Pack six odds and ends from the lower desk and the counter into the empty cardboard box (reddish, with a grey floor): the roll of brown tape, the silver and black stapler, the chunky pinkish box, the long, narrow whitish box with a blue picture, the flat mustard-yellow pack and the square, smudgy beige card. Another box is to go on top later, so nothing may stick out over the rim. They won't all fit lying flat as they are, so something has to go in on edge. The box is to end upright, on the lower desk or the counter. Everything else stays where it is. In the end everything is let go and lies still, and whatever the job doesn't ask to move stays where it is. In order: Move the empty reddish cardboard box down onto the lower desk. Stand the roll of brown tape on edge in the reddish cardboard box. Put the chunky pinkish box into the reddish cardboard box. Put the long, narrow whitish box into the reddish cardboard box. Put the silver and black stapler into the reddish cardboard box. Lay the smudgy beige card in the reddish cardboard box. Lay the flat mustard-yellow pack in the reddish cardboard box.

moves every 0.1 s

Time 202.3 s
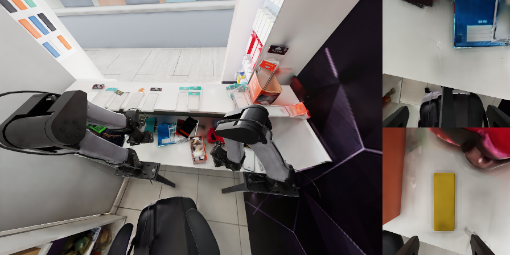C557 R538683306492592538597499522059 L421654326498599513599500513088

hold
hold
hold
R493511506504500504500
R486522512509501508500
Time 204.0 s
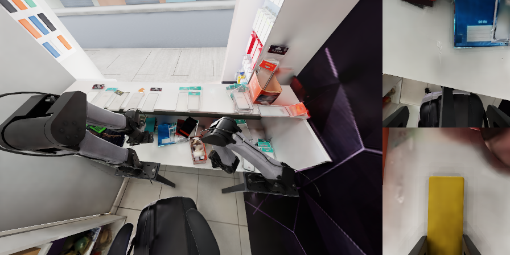C557 R536699310490589544598501521038 L421654326498599513599500513088

R508505495497499497462
R511503493496499496490
R520481486493499492490
R527458481491500488490
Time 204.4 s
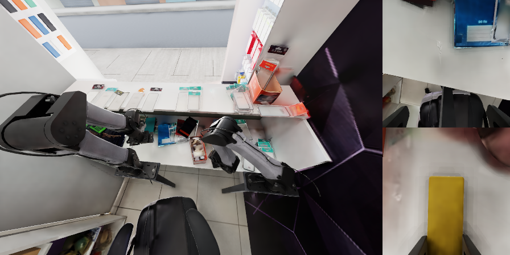C557 R537699309491590543598500521038 L421654326498599513599500513088

R529435478490501485490
R522423481492503485490
R493428492496505487490
R473436497499507486490
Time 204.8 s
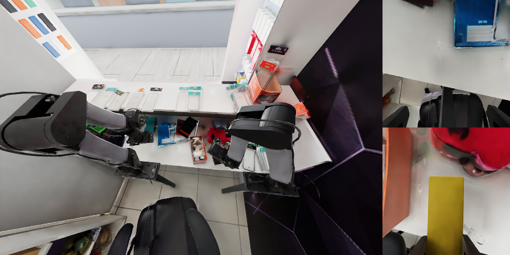C557 R534672308497591540598495520038 L421654326498599513599500514088

R456465501499508486490
R447485507501509488490
R457505506501508490490
R467517504501507492490
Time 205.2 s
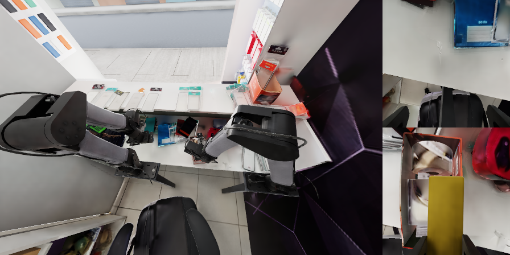C557 R511665312499590543598493516038 L421654326498599513599500514088

R480514503501504495490
R482507505502503499490
R491501504503502500490
R497500502
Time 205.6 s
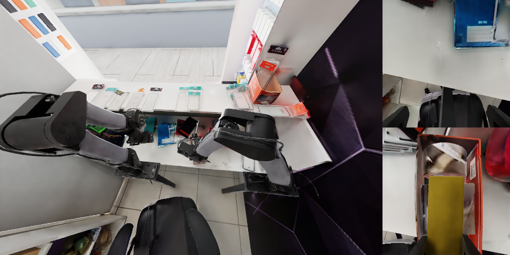C557 R503669314501590543599492514038 L421654326498599513599500514088

R502501500
R502501500
R503501500
R503501500
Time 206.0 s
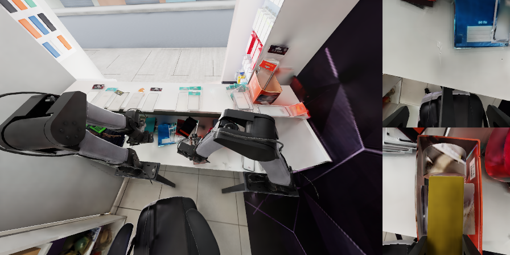C557 R503669314501590544599492513038 L421654326498599513599500514088

R502501500
hold
hold
hold
